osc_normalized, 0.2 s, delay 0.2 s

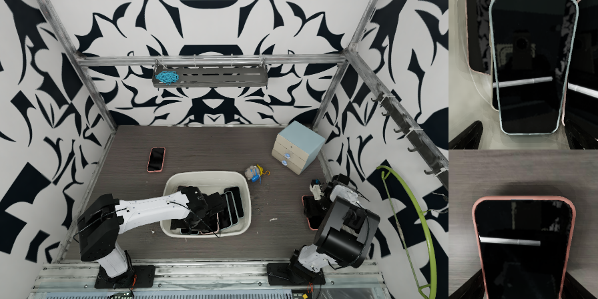R 222 -433 22, 15 1 -99, 1 -100 -1, 74. L 163 86 71, 15 24 -96, 1 -97 -24, 90. Camera -128 -42 885, 63 -1 -78, -2 -100 0

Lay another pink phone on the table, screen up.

[-0.006, 0.000, -0.014, 0.009, 0.012, -0.005, -1.00, -0.004, 0.024, -0.058, 0.008, 0.004, 0.000, -1.00]
